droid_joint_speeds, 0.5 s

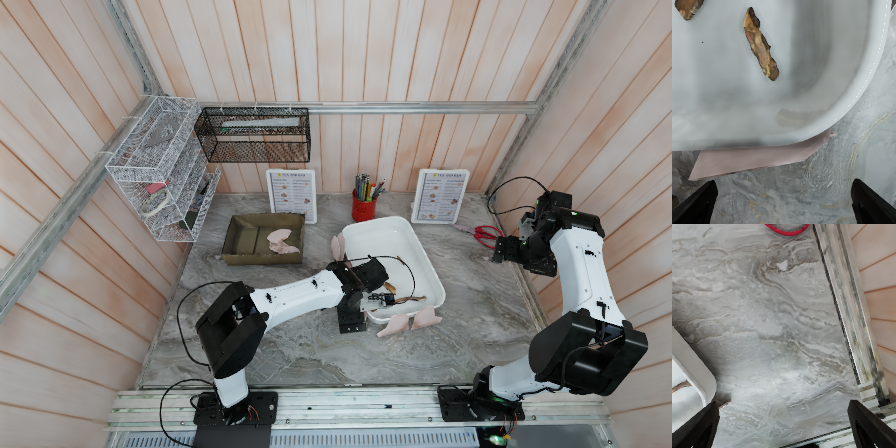R joints -21 87 85 -73 0 0, 294 -415 199, 24 -9 -97, -36 -93 0, 94. L joints -55 103 75 -52 -7 31, 224 13 77, 20 -8 -98, -98 -6 -19, 93. Camera -110 52 879, 63 0 -78, -1 -100 -1

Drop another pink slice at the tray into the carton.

[0.00, 0.00, 0.00, 0.00, 0.00, 0.00, 0.00, 0.00, 0.01, 0.00, -0.01, -0.01, -0.02, 0.00]
